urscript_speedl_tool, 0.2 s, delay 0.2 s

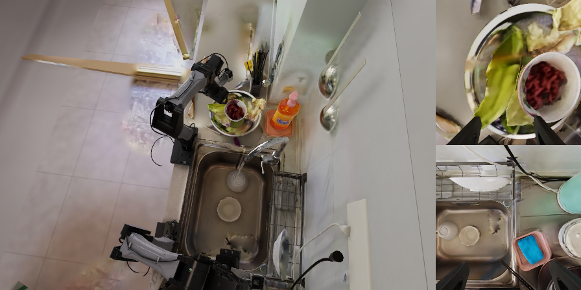R 57 901 -92, 47 88 -6, -13 0 -99, 92. L 13 1071 629, 35 93 3, 72 -25 -65, 60. Camera 1428, 0 94 35, 100 0 0

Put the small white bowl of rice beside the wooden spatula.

speedl(in_tool([0.000, 0.000, 0.000, 0.00, 0.00, 0.00]), a=5) # right
rq_move(0) # right
speedl(in_tool([-0.001, 0.002, -0.001, 0.00, 0.00, 0.00]), a=5) # left
rq_move(89) # left
